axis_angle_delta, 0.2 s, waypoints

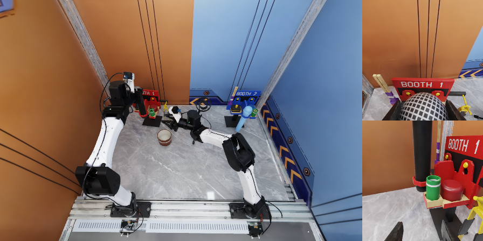R 442 144 209, 34 94 -6, 94 -35 0, 46. L 490 283 387, 95 -10 -29, -11 -99 -1, 52. Camera -122 41 892, 63 1 -78, 1 -100 -1

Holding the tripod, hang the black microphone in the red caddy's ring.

right position: 0.0 0.0 0.0; gripper: 4.6
left position: 0.3 0.0 -1.1; rotation: -0.08 0.06 0.99 0.8; gripper: 1.1
